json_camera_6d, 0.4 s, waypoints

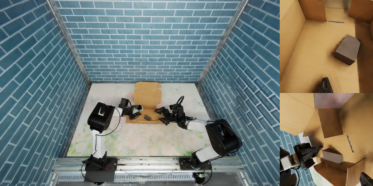R 147 176 911, -71 1 70, 45 77 45, 91. L 0 182 984, 80 25 55, 17 78 -60, 0. Camera 888, 1 -64 -77
{"right": {"position": [0.147, 0.176, 0.911], "rotation": [0.540, -0.634, 0.554, 0.448, 0.773, 0.449], "gripper": 0.091}, "left": {"position": [0.000, 0.182, 0.984], "rotation": [0.576, -0.571, -0.585, 0.166, 0.782, -0.600], "gripper": 0.000}}

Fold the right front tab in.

{"right": {"position": [0.131, 0.173, 0.913], "rotation": [0.530, -0.642, 0.554, 0.453, 0.766, 0.455], "gripper": 0.092}, "left": {"position": [-0.010, 0.205, 0.999], "rotation": [0.634, -0.585, -0.506, 0.193, 0.753, -0.630], "gripper": 0.000}}
